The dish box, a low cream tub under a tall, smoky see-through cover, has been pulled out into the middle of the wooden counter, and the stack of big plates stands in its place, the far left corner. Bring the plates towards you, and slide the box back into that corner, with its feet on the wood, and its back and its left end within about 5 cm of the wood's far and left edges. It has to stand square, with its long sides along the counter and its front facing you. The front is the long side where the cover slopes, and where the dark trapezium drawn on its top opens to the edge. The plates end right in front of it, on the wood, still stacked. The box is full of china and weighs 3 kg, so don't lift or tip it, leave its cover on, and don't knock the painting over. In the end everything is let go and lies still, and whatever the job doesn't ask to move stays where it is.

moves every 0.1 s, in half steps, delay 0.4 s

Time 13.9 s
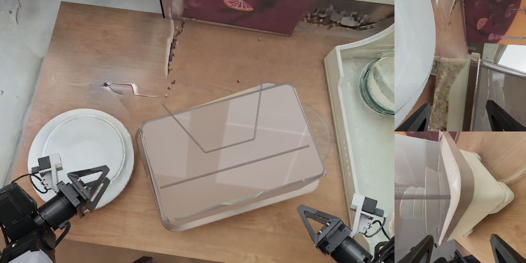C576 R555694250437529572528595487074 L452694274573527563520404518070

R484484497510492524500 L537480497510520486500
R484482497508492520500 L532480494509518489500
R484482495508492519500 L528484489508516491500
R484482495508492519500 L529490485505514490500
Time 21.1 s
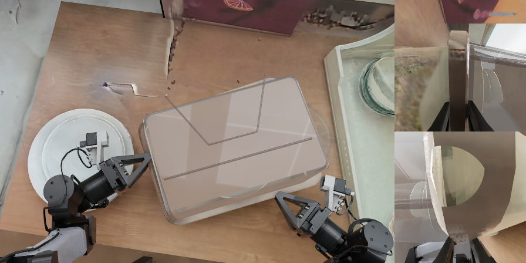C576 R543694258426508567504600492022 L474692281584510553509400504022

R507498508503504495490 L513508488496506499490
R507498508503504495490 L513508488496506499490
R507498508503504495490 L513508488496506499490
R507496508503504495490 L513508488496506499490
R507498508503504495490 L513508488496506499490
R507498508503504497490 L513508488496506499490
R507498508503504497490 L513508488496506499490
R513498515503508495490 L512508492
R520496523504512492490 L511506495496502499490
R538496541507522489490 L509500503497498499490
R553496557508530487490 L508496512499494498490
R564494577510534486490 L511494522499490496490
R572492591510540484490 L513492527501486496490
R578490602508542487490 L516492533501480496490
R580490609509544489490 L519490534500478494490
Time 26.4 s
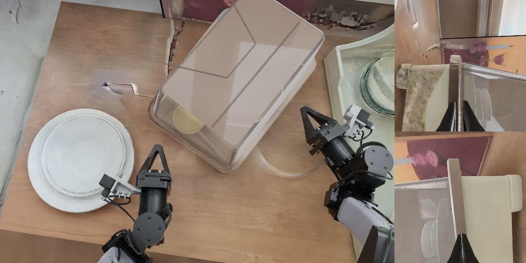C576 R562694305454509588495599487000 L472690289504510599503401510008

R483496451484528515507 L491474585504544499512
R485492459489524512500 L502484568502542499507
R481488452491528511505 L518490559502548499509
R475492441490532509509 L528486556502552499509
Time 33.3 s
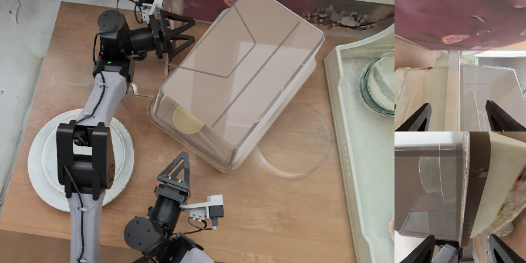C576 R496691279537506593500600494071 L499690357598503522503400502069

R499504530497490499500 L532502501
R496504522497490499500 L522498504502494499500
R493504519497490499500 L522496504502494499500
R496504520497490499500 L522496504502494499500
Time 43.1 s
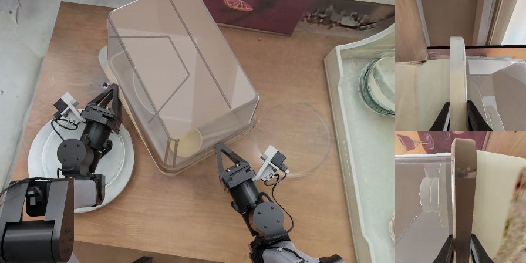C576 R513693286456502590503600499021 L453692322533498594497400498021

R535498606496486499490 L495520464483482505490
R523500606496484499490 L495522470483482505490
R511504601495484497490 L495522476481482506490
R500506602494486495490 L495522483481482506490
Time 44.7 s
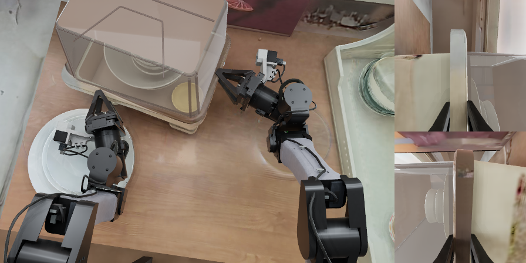C576 R511691331416499554499600501021 L442691318477500597496400500021

R384542538487504498490 L402524514484476503490
R380542533487508498490 L395524514484476503490
R377542530487510498490 L392522517484478503490
R382544526487514498490 L395522518485482500490
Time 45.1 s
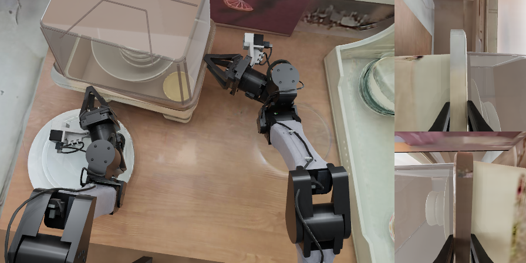C576 R502691340414498550499600502021 L435691321468501595496400500021

R392546523487516498490 L401522518485486500490
R413546517484514497490 L422522512485488500490
R428546512484514497490 L438520509485490500490
R436546509486512496490 L445520506485492500490
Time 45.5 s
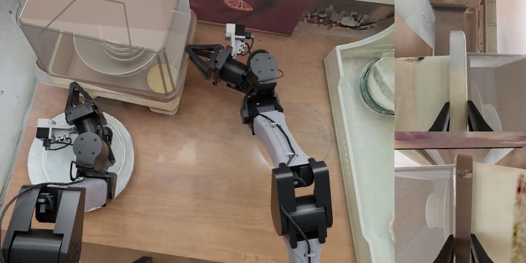C576 R492691345414497551498600503021 L426691323462501592497400500021

R449546505486510496490 L463520507487498500490
R459544504487508498490 L473520508489502499490
R467544502489508497490 L483520507490504501490
R467544502489506497490 L483520507490504501490
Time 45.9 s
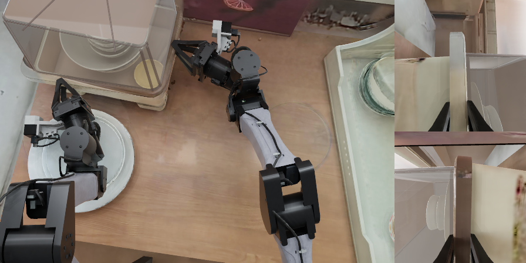C576 R487691347415497553498600502021 L420691325460501592497400500021

R471542501489506497490 L487518506492504500490
R475542501489506497490 L492518509492508500490
R479540500489504497490 L499518509492510500490
R483540499489504497490 L505518511492512500490
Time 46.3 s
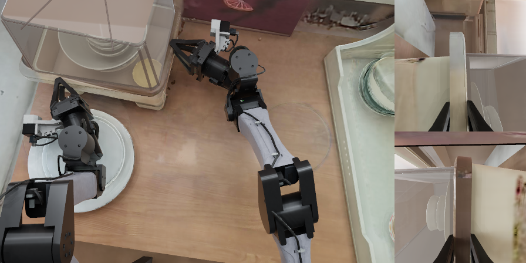C576 R486691347415497553498600503021 L419691325460501592497400500021

R483540499489504497490 L505518511492512500490
R483540499489504497490 L501518510492510500490
R483540499489504497490 L499518511490510501490
R483540499489504497490 L499518511490510501490
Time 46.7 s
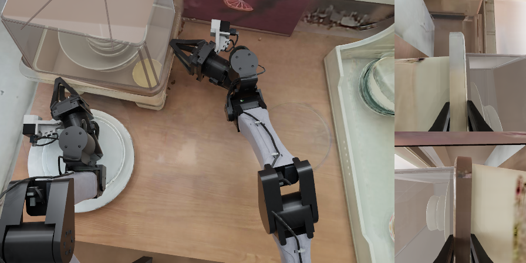C576 R486691347415497553498600503021 L419691325460500592497400499021

R483540499491504497490 L499518511490510501490
R483540499491504497490 L499518511490510501490
R485538500491504497490 L499518511490510501490
R485538500491504497490 L499518511490510501490
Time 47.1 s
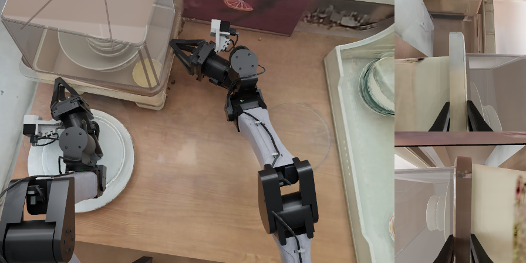C576 R486691347416497553498600503021 L419691325460499592497400498021

R485538500491504497490 L499518511490510501490
R485538500491504497490 L503518510490512501490
R487538500489506497490 L505520511487510500490
R489540499489510497490 L507520510485508500490
R489542504489512497490 L508522512483506499490
R488542510489512497490 L502522514480502498490
R484540515488510495490 L501522516482500497490
R482540522488508495490 L499522517482500497490
R481538520488508495490 L501522516482500497490
R483538518488506495490 L502522514482500497490
R483540514488506495490 L501522510484500497490
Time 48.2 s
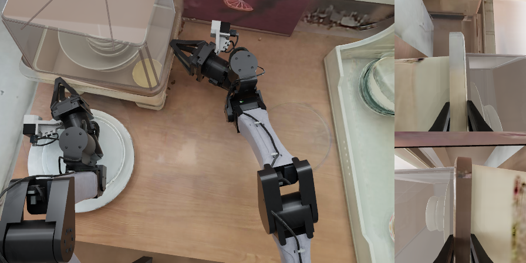C576 R486691348416497555498600502021 L419691325460499592498400498021

R486538509490502495490 L503522510487502498490
R490536501491500497490 L504520507489504499490
R492534496492496496490 L504518507491504499490
R495534491492492496490 L504518507494504500490
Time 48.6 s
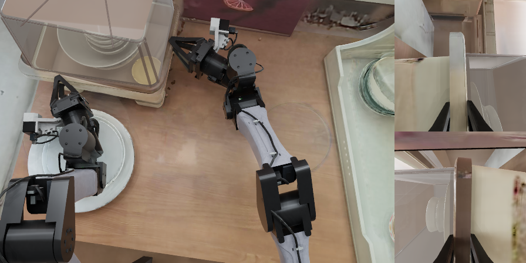C576 R486691350416497555498600502021 L419691326458500591498400499021

R493534492492492496490 L504520505492504500490
R493536492491492497490 L504520505492504500490
R493536492491492497490 L504518505492504500490
R493534492491492497490 L504518505490504501490
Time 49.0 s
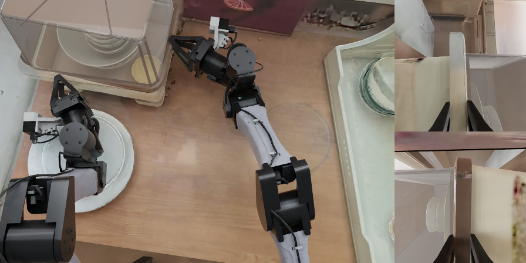C576 R486691350416497555498600502021 L419691327458500591497400499021

R493536492491492497490 L504518505490504501490
R493536492491492497490 L504518505490504501490
R493536492491492497490 L504518505490504501490
R493536492491492497490 L504518505490504501490
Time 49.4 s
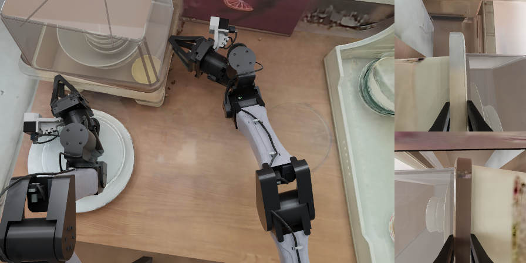C576 R486691350416497555498600502021 L419691327458499591497400498021

R495532489491494497490 L504516507491506499490
R495528489491494497490 L506514506491506499490
R496518487493496498514 L507508508493506498514
R497508484495498497500 L509502508493508498500
R502498480495500497515 L510494505495508497515
R507456477504500499500 L508472500503508497500
R524440469503498497511 L511460482500508494512
R539428463504494492510 L514450464498508492511
R554406458506492492514 L520430443498508492514
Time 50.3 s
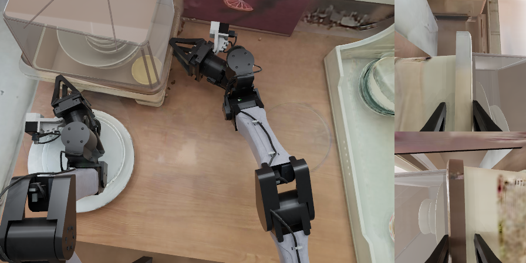C576 R486696350418500557499600498035 L419694327459503591497400502034

R567382454510492493509 L522408435503506491509
R579360452516490497511 L525394432510504491512
R558364459521488500507 L515416453512502492507
R550358453524484503500 L514424452510500493500
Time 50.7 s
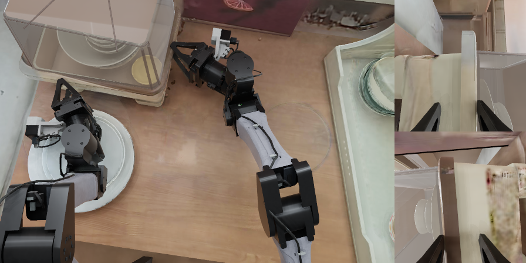C576 R489697345420509559503599489052 L422693320461511591497401511052

R533376450524482503500 L506440458508498493500
R528388447520480502500 L505436455508496493500
R518396457521482502500 L495434470515494493500
R512402465522482504500 L488450481513492494500
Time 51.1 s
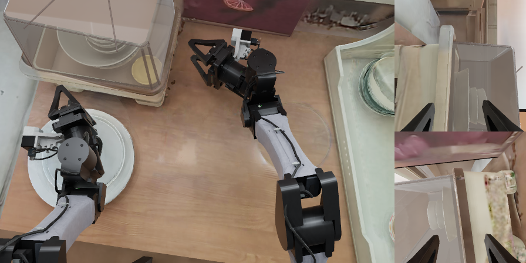C576 R500688343422511562505599488060 L427684313465512593496401512061

R505410469522484504500 L485462486513492494500
R503414470522484504500 L486462488513492494500
R503414470522484504500 L486456490515492493500
R503412470522484504500 L486454490517494493500
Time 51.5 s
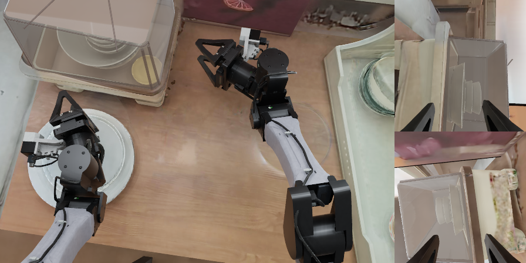C576 R502685341421512561505599487060 L429681310466513593496401512061

R504412472522484504500 L487452492517494493500
R504410472522484504500 L487448492519494494500
R502410472524484503500 L487448492519494494500
R502410472524484503500 L487448492519494494500
